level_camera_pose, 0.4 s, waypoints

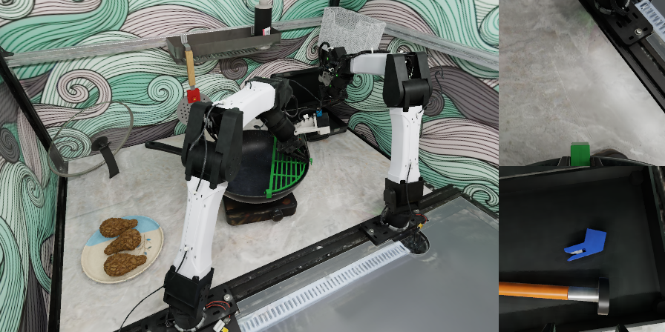R 299 528 1010, -11 86 49, 97 -1 23, 36. L 156 486 621, 64 77 -10, -13 -2 -99, 12. Camera 665, 0 64 77, 100 1 0
R575632502489586549597499523036 L539622405564577490487498401012

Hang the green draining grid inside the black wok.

R575632503488586549597500523037 L539623405564576492488499401000
